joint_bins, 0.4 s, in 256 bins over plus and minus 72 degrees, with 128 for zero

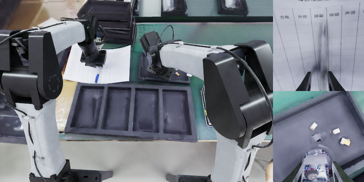R joints 26 122 84 -35 24 52, 439 -93 34, 41 -25 -88, -49 -87 2, 49. L joints -2 132 101 -50 -1 1, 476 213 19, 16 2 -99, -5 -100 -3, 30. Camera 54 2 572, 47 4 -88, 5 -100 -2

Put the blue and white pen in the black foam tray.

128 124 142 111 128 128 32 128 127 133 123 128 128 0
